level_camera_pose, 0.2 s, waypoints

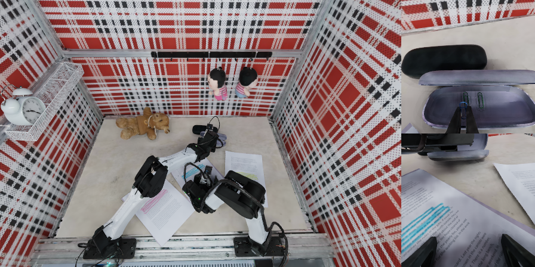R 49 886 430, 22 42 88, 97 1 -24, 79. L 56 844 638, 16 57 81, 98 1 -20, 7. Camera 899, 1 78 63, 100 -1 0
R512721358522542588597501476079 L514711409516557581598501480007

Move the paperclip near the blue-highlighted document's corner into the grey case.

R512725356520548586598500478078 L514710409517556581598500480025
